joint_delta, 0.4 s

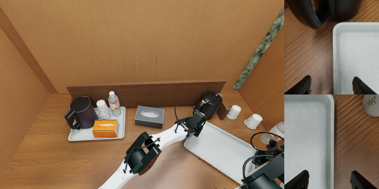R joints -64 91 55 -34 -8 -24, 165 -545 82, 27 -24 -93, -64 -77 2, 45. L joints -56 148 125 -24 -10 -12, 389 -281 73, 52 -47 -71, -65 -76 2, 44. Camera -43 31 820, 69 0 -73, -2 -100 -2

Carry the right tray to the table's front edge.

R501527499501504500501 L491502485516475490501
